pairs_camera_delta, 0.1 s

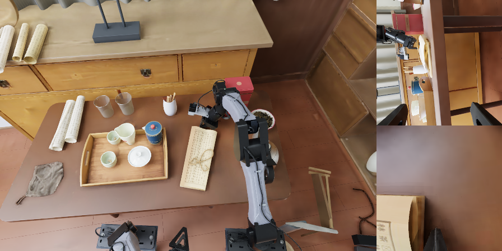R 65 1 1022, -49 49 72, 16 -76 63, 0. L -15 396 780, 28 -67 68, -5 70 71, 73. Camera 883, -1 -55 -83

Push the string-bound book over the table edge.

R: position x=-4 y=-1 z=+6 rotation rx=+4.9 ry=-0.8 rz=+0.5 | L: position x=+0 y=+0 z=+0 grip=-1
